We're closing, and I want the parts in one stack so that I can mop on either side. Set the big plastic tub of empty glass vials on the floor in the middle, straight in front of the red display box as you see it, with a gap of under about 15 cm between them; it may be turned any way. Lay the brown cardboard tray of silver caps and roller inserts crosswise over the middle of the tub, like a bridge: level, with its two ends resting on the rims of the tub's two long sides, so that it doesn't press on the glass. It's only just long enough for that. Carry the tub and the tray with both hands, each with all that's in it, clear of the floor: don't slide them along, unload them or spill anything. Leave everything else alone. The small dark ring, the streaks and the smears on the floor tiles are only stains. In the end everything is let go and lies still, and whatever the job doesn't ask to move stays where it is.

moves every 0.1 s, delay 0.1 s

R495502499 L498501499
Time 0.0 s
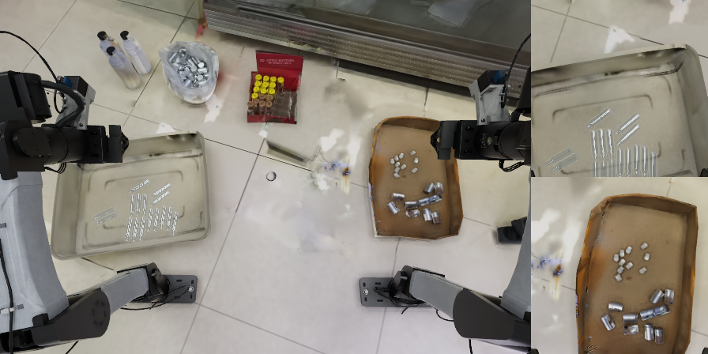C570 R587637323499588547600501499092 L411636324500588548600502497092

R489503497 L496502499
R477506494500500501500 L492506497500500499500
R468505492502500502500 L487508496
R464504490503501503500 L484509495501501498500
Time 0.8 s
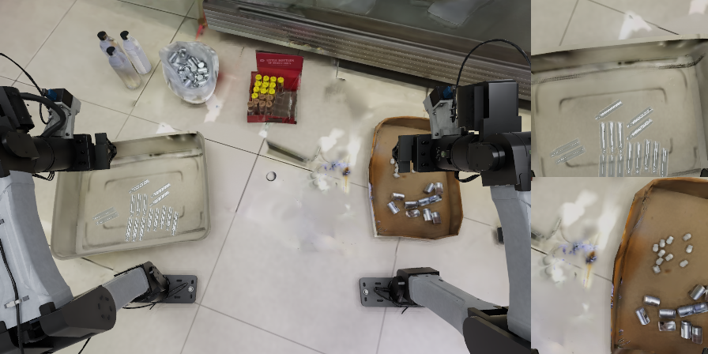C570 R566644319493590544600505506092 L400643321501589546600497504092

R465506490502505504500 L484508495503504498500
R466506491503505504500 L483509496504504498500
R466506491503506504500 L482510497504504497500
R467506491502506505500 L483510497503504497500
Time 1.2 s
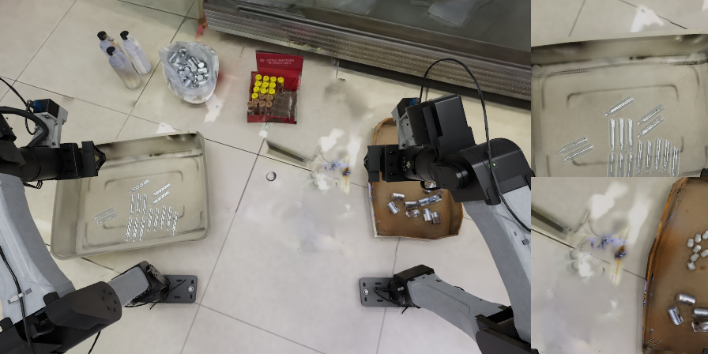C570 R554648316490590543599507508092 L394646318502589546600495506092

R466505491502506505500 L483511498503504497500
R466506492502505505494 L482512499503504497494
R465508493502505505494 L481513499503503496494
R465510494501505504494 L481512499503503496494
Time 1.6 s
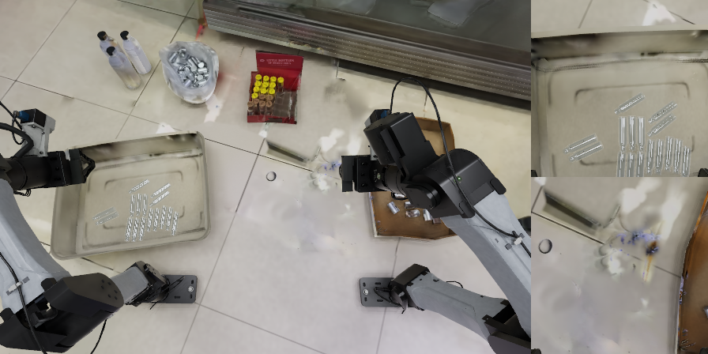C570 R541650313486588544599511509088 L387650316505588547599491507088

R464511494500505503500 L481513499503503496500
R464511494500504504494 L481513499503503497494
R464510494500504504500 L481513499503503497495
R464510493500504504494 L481513499503503497494
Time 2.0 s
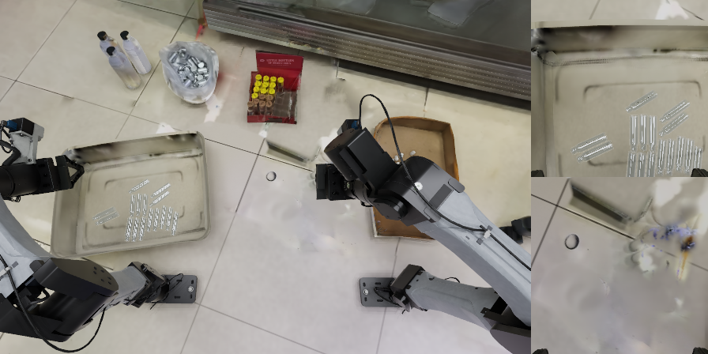C570 R527655310482588543598515509080 L379655314508588547599486509080

R463510493501504504500 L480513499503503497495
R462509493501504504494 L480514498503503497493
R463509493501503504495 L480514499503502497495
R462509494501503504494 L480513499503502497494
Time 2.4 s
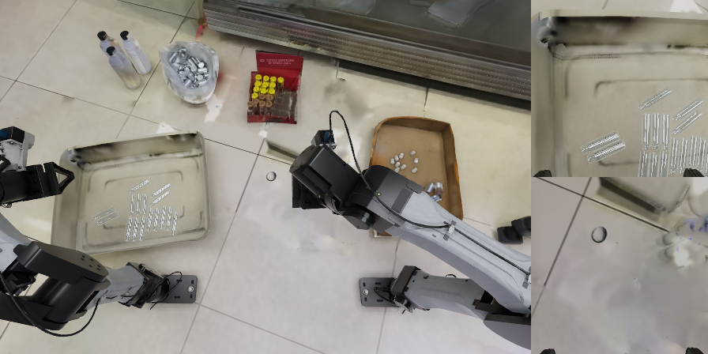C570 R515659307480588543598518510073 L372660313511588546598482510073

R461507495502503505500 L480513499504502497500
R460505495502503505494 L478513499504502497494
R459503495502502506500 L478512500504502498495
R457500496502502507495 L477512501504502499494
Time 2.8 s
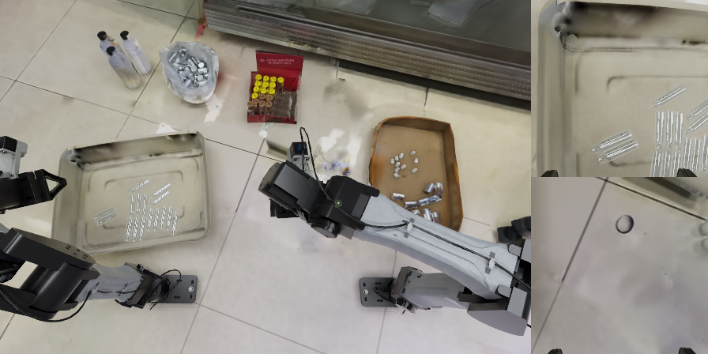C570 R501666304478588541598519511064 L365667310516587546596476513065

R456499496502502507500 L476509502505502500500
R456500496502502506495 L475508502505501500495
R455502496502502506500 L475508503505501500500
R455502496503502506500 L476508504505501501500
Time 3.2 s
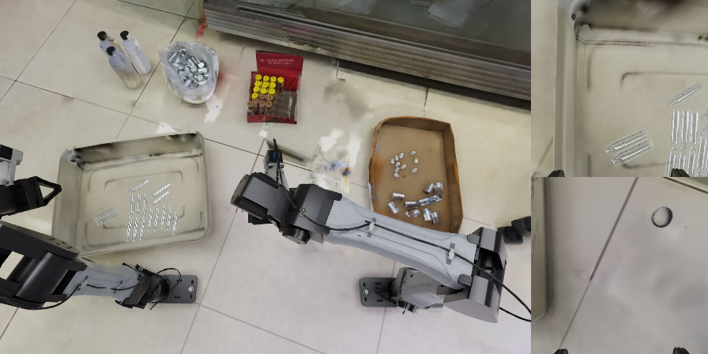C570 R490669302475588540597522511059 L360672309519587546595472514059

R456503496503502506500 L477507504505502501500
R456503497502502506500 L480505504505502501500
R456504498502502506500 L481504505505502502500
R456505498502501506500 L483504505505501502500
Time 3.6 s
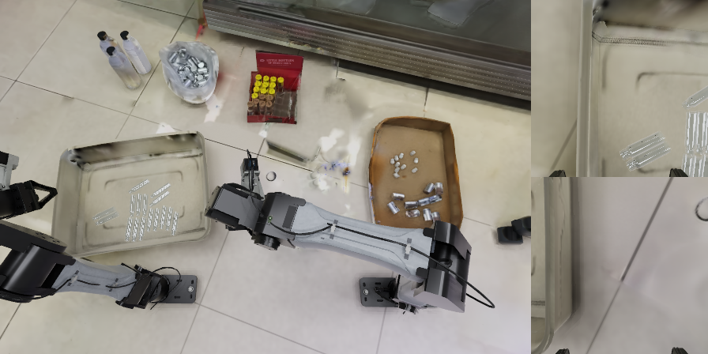C570 R477674300473587540596524512058 L355677309521586546594470514059

R459505498502501506500 L484503506504501502500
R471500499502501505500 L487500505504501502500
R475499501502502504500 L488499506504502503500
R475497502503502504500 L488500506504502503500
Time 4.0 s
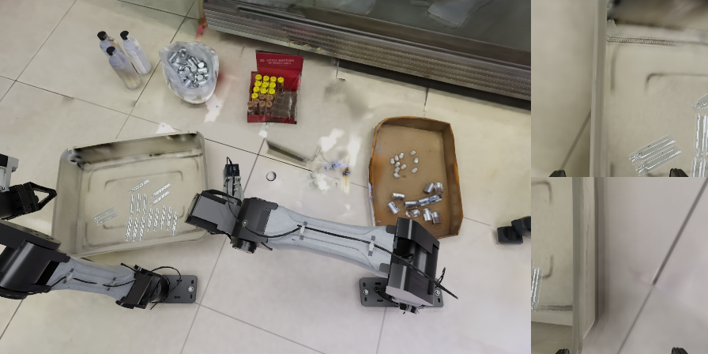C570 R467679299471587540596526512058 L353679309522586546594469515059

R478497502503502504500 L489499506504501503500
R480500501503501503500 L489501506504501503500
R481498502502501504500 L489501506504501503500
R482496502503501504500 L491501505504501502500
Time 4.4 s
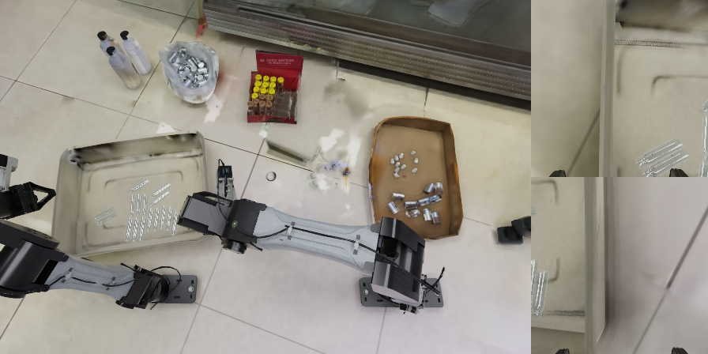C570 R463681300471587540596526512058 L351681310520586547594470514059

R484497502502501504500 L493502505503501501500
R485497502502501504500 L494502505503501501500
R485497503502501503500 L494503506504501501500
R486496502502501503500 L494503506503501501500
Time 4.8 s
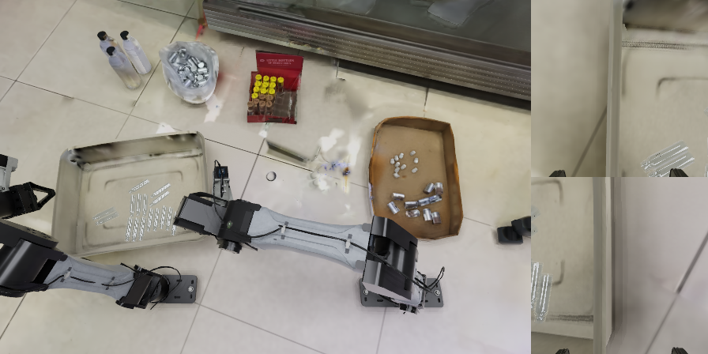C570 R461683300470586541596527512058 L350682310520586547595471514059

R486497503502501503500 L496504506503501500500
R487498503502501503500 L498505506503501500500
R488497503502501503500 L498504506503501500500
R489496503502501503500 L500503505
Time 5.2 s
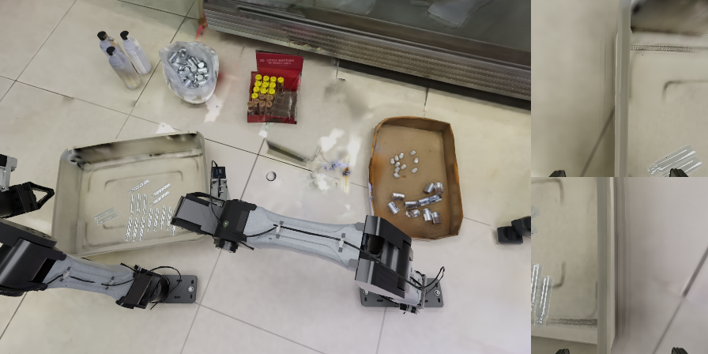C570 R459685301471587540596527512058 L348682311518586548595472514059

R490493503502501504500 L500503504
R490492503502501504500 L500503504
R491492502502501504500 L500503504
R491493502502501503500 L501503504
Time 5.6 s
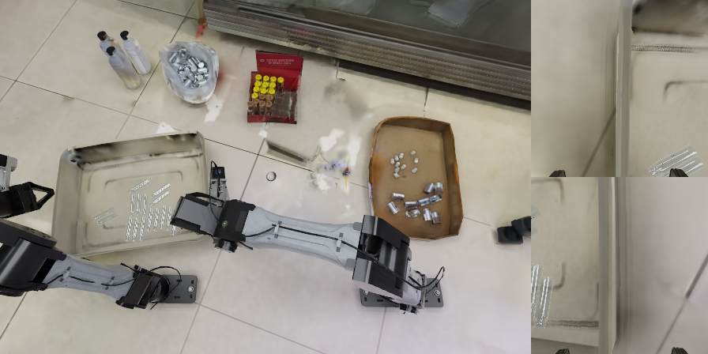C570 R458685301470586541595527512058 L348683311518586548595472514059

R493494502502501502500 L501502503
R496496501 L500501502
R498499500
hold
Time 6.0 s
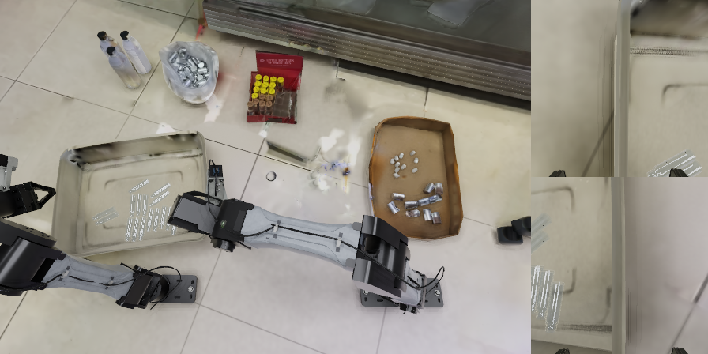C570 R457684301469585542595529511058 L349683312520585549595470513059

hold
hold
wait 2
R499504502 L500503502
R497508504 L501508505
